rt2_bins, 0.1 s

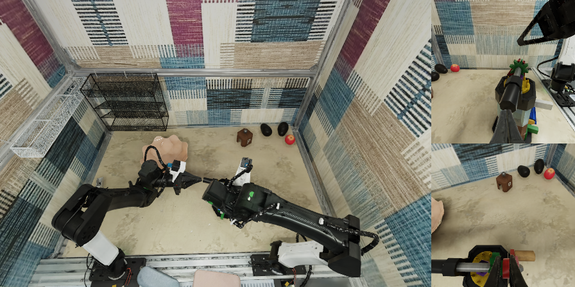R 225 -159 259, 82 -16 -55, -27 -96 -11, 11. L 268 -6 196, -1 -100 0, -100 1 0, 0. Camera -132 -73 893, 64 -1 -77, -3 -100 -1

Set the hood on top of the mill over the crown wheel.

0 128 128 128 128 128 128 225 129 133 128 128 128 128 255
